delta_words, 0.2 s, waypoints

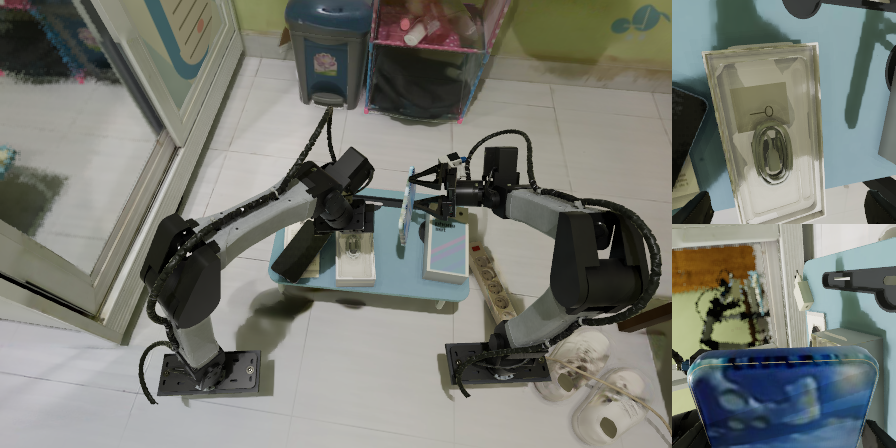R 181 704 473, -93 29 23, 26 95 -14, 83. L 31 726 393, 28 94 18, 96 -27 -10, 86. Camera 1061, 0 87 48, 100 0 0

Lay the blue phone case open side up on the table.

R left 14 up 32 away 4 tipaway 6 ccw 2 tipleft 7 close 11 L right 10 up 25 away 10 tipaway 1 cw 1 tipright 17 open 7
